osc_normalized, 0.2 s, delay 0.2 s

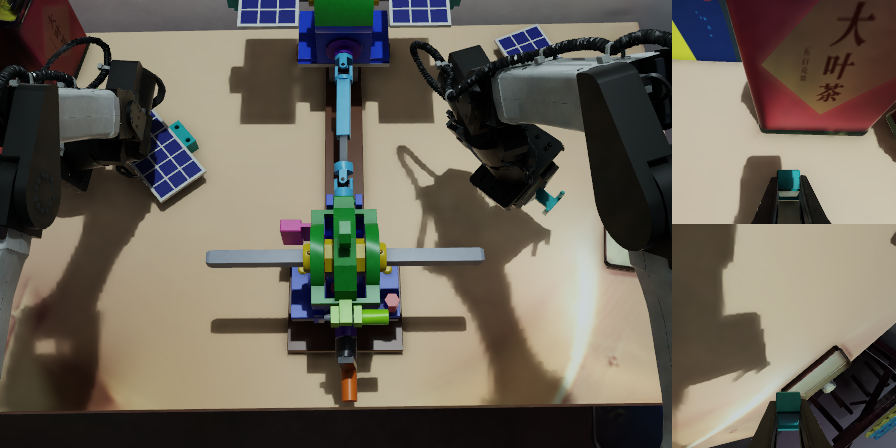R 412 -263 80, 5 -48 -87, 63 -66 40, 15. L 490 426 41, 10 90 -43, 99 -11 1, 15. Camera 12 -7 856, 41 0 -91, -1 -100 -1

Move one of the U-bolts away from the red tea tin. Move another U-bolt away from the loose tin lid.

[-0.072, 0.042, -0.061, 0.056, 0.144, 0.139, 1.00, 0.000, 0.000, 0.000, 0.000, 0.000, 0.000, 1.00]
